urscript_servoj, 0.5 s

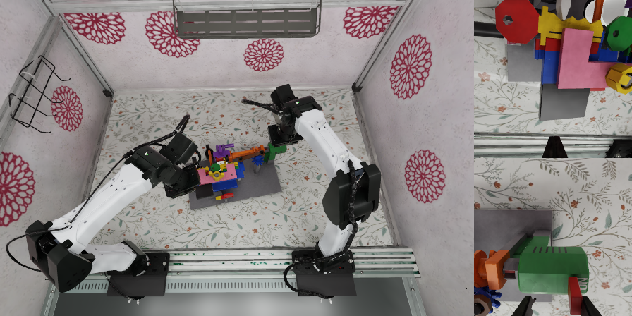R joints 18 109 98 -69 0 8, 380 -177 163, 19 5 -98, 19 -98 -1, 34. L joints -37 83 72 -68 8 -56, 211 113 174, 7 -23 -97, 30 -92 24, 0. Camera -42 -35 905, 44 1 -90, -1 -100 -2
servoj([0.3207, 1.9034, 1.7154, -1.2022, 0.0064, 0.1352]) # right
rq_move(161) # right
servoj([-0.6410, 1.4424, 1.2563, -1.1894, 0.1444, -0.9809]) # left
rq_move(255) # left

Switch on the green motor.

servoj([0.2990, 1.8922, 1.6926, -1.1771, 0.0217, 0.1148]) # right
rq_move(162) # right
